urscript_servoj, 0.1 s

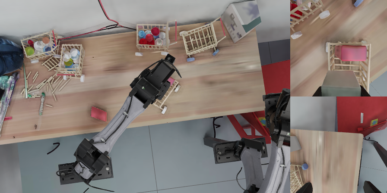R joints -21 53 66 -80 7 66, 164 -389 227, 33 -24 -91, -95 -7 -32, 68. L joints -47 111 106 -68 0 -6, 301 -7 177, 20 -21 -96, -65 -76 2, 43. Camera 162 63 1474, 7 -2 -100, -13 -99 1
servoj([-0.3698, 0.9198, 1.1491, -1.3878, 0.1174, 1.1586]) # right
rq_move(66) # right
servoj([-0.8211, 1.9348, 1.8580, -1.1850, 0.0015, -0.1131]) # left
rq_move(136) # left

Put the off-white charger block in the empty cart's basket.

rq_move(63) # right
servoj([-0.8421, 1.9581, 1.9074, -1.2261, 0.0152, -0.1416]) # left
rq_move(142) # left
